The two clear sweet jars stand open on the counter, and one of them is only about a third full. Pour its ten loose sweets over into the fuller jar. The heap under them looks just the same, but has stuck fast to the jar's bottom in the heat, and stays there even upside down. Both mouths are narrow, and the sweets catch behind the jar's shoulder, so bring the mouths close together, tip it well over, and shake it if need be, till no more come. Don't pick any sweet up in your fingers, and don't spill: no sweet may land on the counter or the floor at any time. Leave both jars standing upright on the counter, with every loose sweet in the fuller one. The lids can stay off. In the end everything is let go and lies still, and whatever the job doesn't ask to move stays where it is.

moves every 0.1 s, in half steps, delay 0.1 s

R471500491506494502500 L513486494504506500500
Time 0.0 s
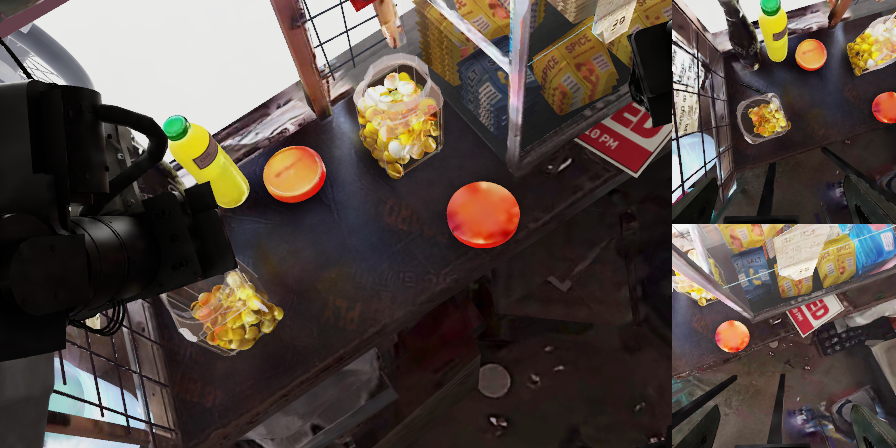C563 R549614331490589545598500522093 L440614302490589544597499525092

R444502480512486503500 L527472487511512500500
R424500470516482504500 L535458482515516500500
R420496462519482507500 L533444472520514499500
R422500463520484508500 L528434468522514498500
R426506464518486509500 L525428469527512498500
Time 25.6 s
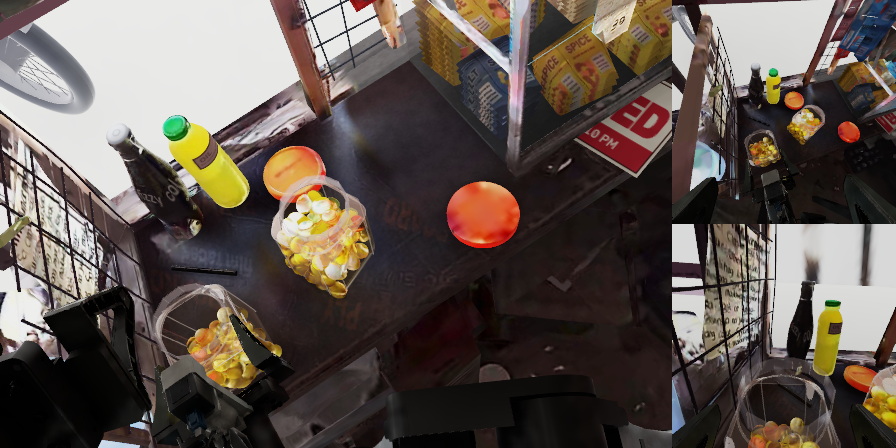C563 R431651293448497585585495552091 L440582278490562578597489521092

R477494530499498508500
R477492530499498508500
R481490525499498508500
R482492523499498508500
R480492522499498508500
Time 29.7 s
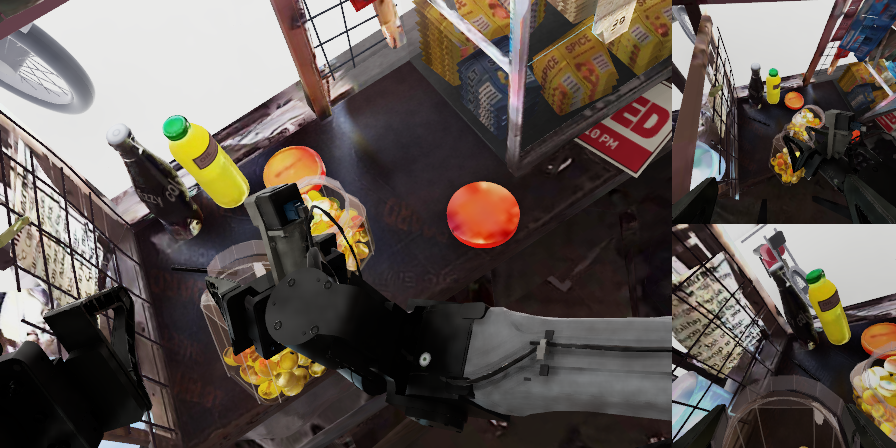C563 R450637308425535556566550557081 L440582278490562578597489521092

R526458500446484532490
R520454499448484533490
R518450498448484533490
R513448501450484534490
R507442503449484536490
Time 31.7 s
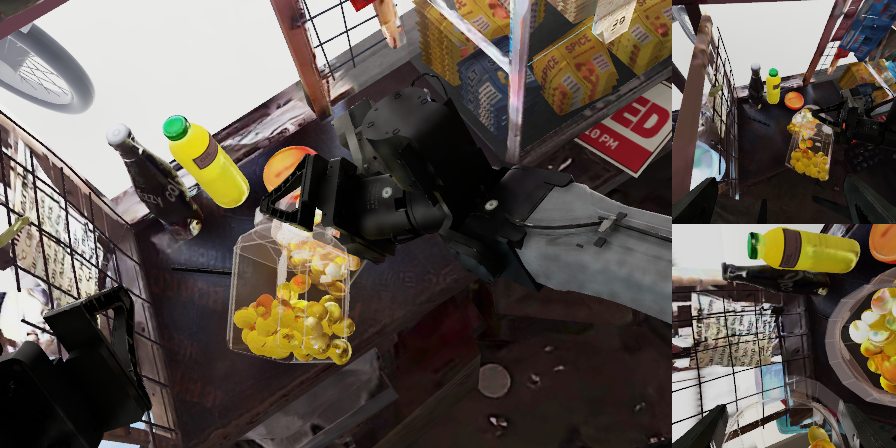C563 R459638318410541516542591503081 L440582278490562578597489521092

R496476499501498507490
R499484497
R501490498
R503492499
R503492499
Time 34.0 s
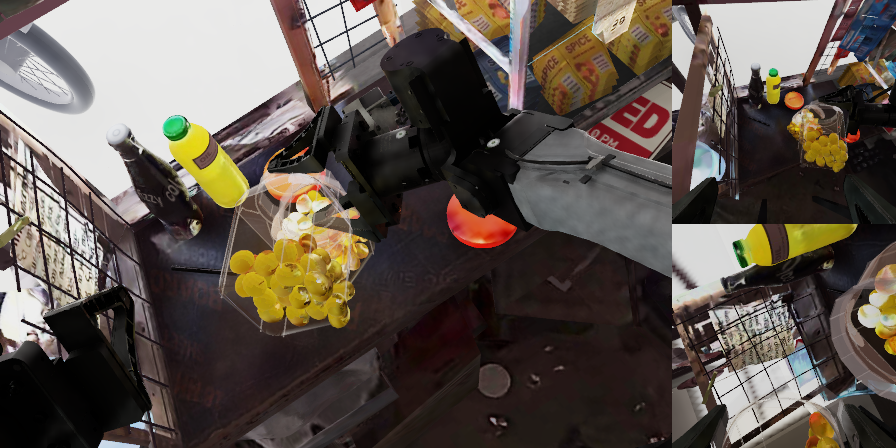C563 R460635324406534497533589468081 L440582278490562578597489521092

R496528500464490499490
R496528499464490499490
R496528499462490498490
R498528499462492498490
R498528499463492496490
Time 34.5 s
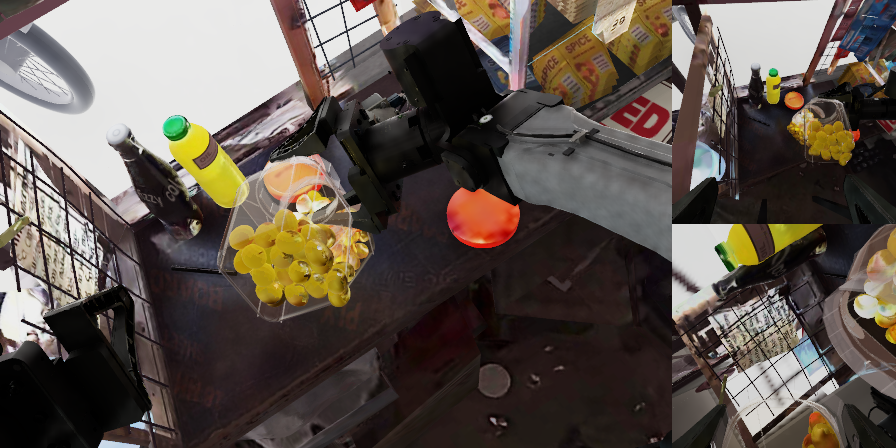C563 R460636326406532489533583454081 L440582278490562578597489521092

R498528499461492495490
R496528500462490498490
R496528500462490498490
R496530499460490497490
R497528497460490497490
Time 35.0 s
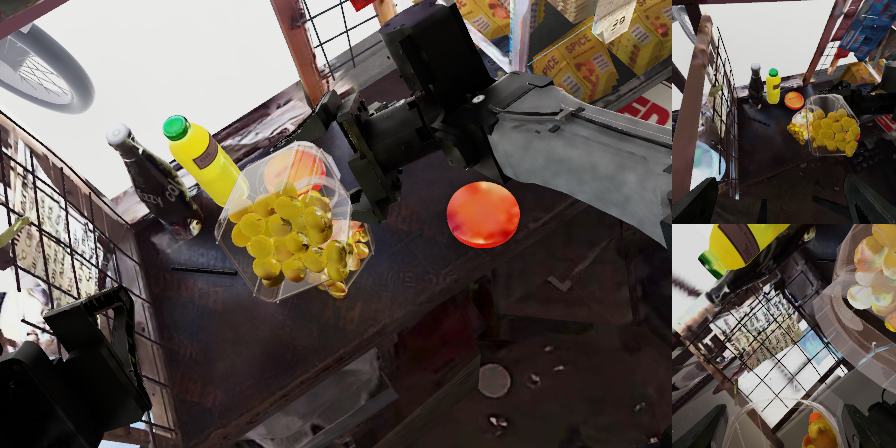C563 R460637328406529481535573441081 L440582278490562578597489521092

R499528497460490497490
R499528497461490495490
R499530497461492495490
R498530499462492498490
R498530499462492498490
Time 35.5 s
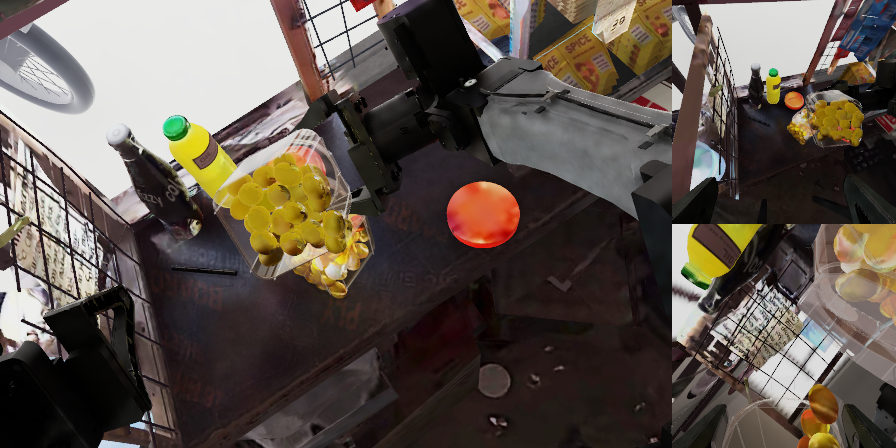C563 R460638329407525474537561430081 L440582278490562578597489521092

R497532501460490497490
R497532501458490496490
R498532499457490496490
R498536499453490494490
R498536499451490493490
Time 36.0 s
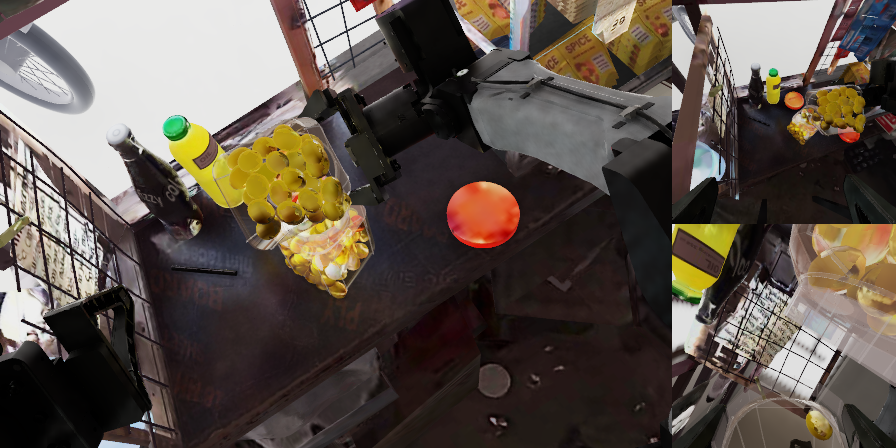C563 R460639330408520467539546420081 L440582278490562578597489521092

R501534498461492495490
R501530496472492495490
R500526494480494496490
R500526496487494499490
R500528496490496498490
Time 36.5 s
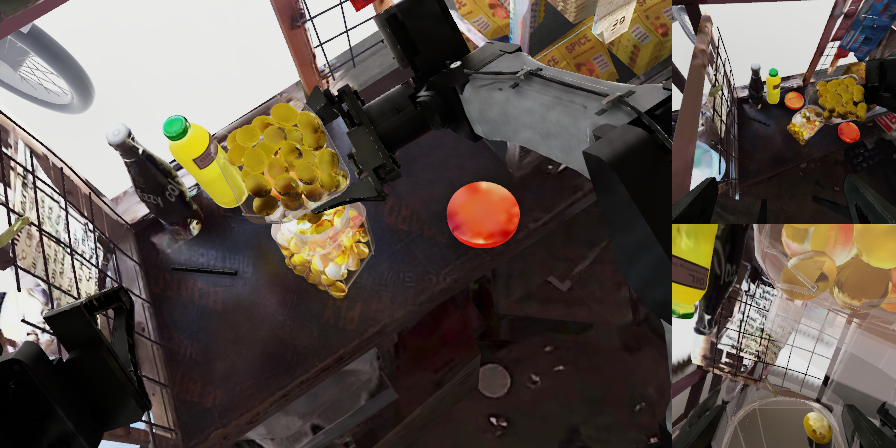C563 R460639331409517463541535416081 L440582278490562578597489521092

R500530496490496498490
R500526496492496499490
R500518496494498500490
R500508496
R502506494
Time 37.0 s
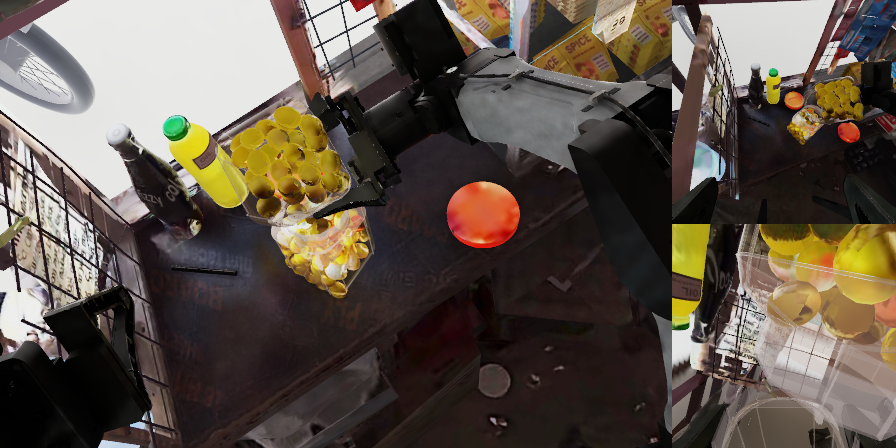C563 R459642331409516461542533415081 L440582278490562578597489521092

R502508494
R502508494
R502508494
R501506496
hold
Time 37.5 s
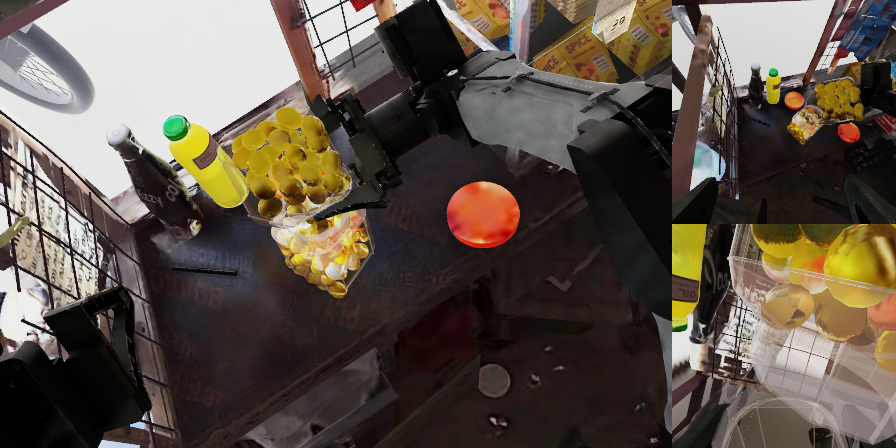C563 R460643330410516460543530415081 L440582278490562578597489521092

hold
hold
R499486497517502500490
R497474497534504501490
R493464495549506500490
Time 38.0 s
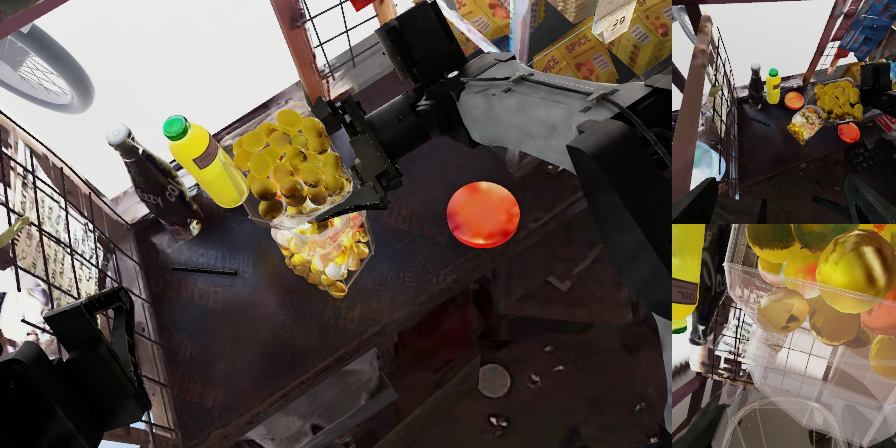C563 R460644330410517461543531415081 L440582278490562578597489521092

R491446496563508504490
R483440489569506504490
R479448483568506501490
R477462482565506498490
R478472485564508495490
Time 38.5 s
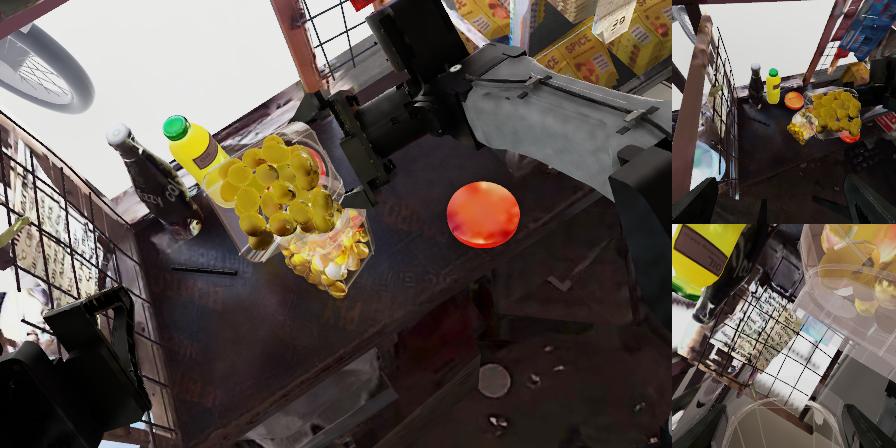C563 R458637328408529472540558429081 L440582278490562578597489521092

R475474488564510495490
R475472488567510494490
R473472487566510492490
R473474487566510492490
R472476489566512490490
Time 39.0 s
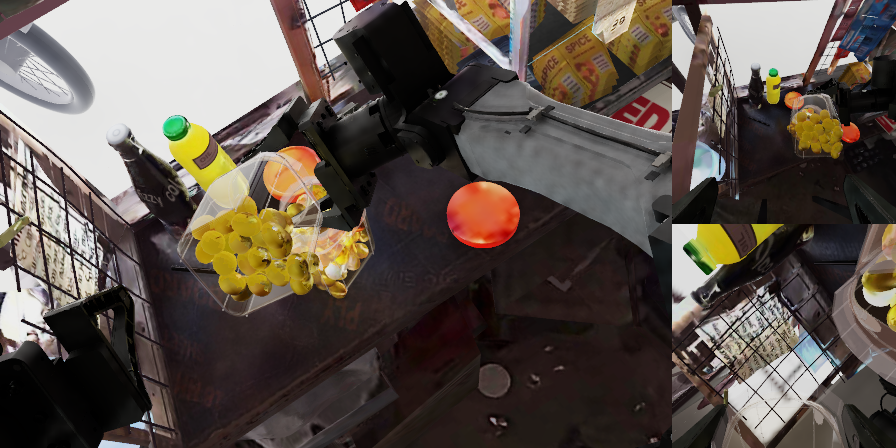C563 R452635324409540486542577452081 L440582278490562578597489521092

R471480491566512490490
R473480493566514490490
R474480494565514487490
R475480497565516487490
R475478499565516487490
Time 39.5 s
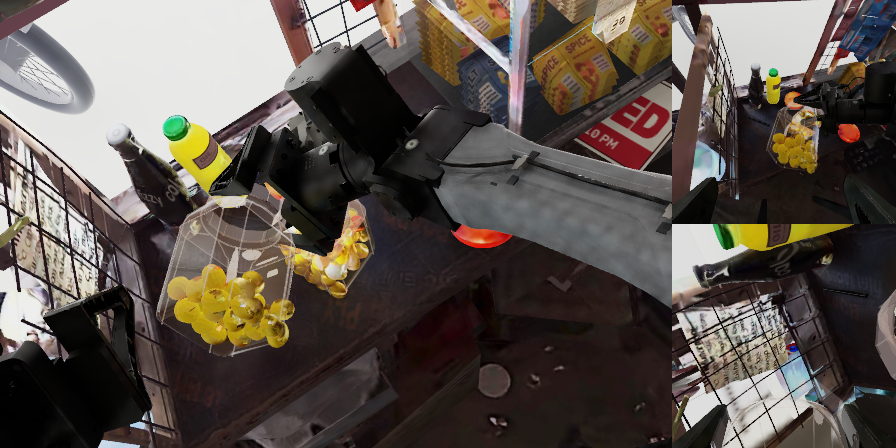C563 R446636320412548502547585477081 L440582278490562578597489521092

R477478499565516487490
R478478500566516485490
R480476501566518485490
R481476503566518485490
R483478506566520485490
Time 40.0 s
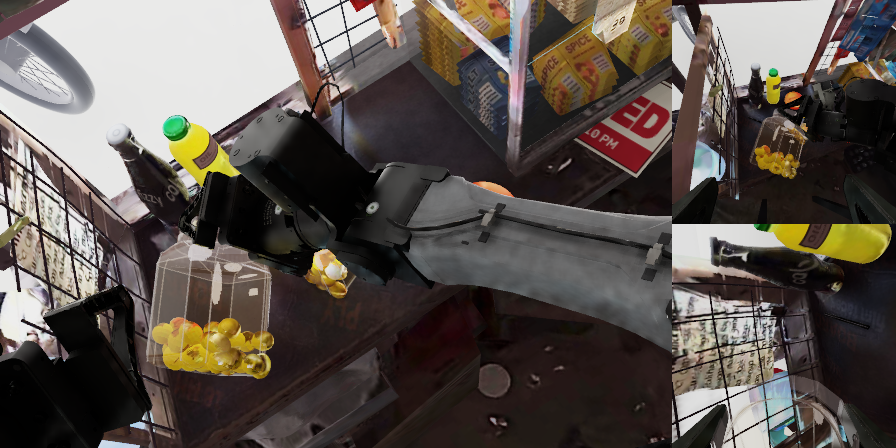C563 R438638315418552524555583508081 L440582278490562578597489521092

R484482507566520485490
R484490509565520483490
R486500509562522479490
R487508512561522477490
R487512510561522477490
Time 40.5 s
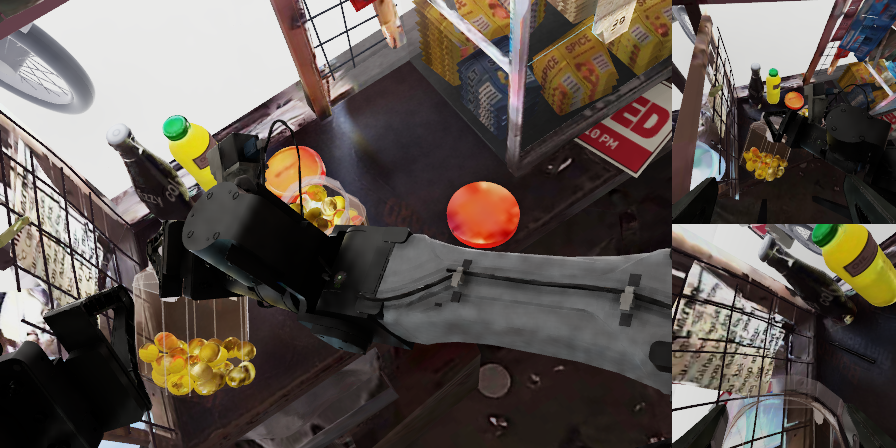C563 R432636311423545544561572534081 L440582278490562578597489521092

R489510511563522478490
R494508510561522477490
R497510512562524475490
R498510510562524475490
R501510509562524475490
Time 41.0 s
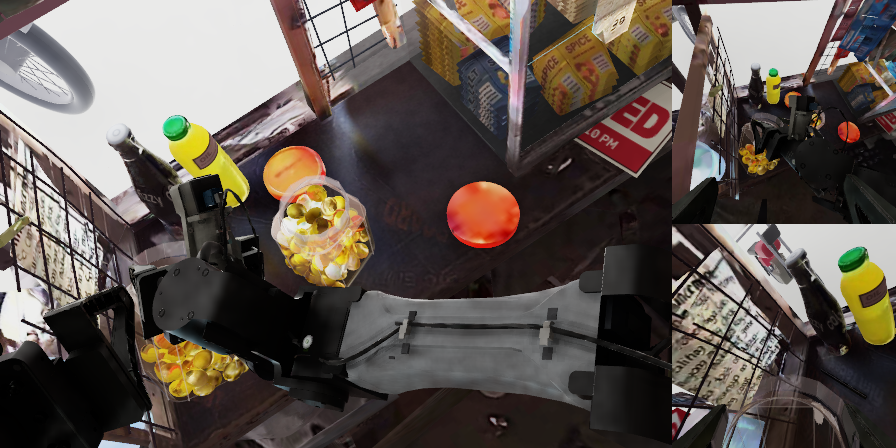C563 R426638310429532562568552552081 L440582278490562578597489521092

R503512508560524472490
R507514509560524472490
R509514510560524472490
R512516509560524472490
R512520507559524470490
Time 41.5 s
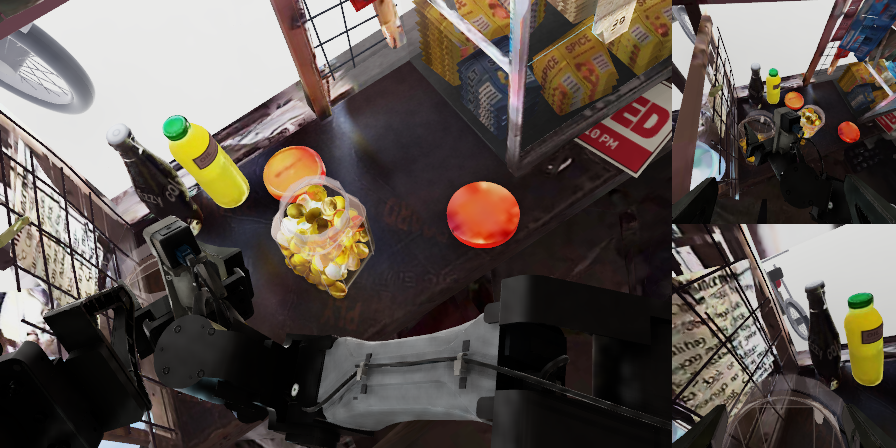C563 R423639310434511575574528561081 L440582278490562578597489521092

R513530505556526468490
R513538505552528467490
R517548507535526471490
R519550507519522473490
R520540508509518482490
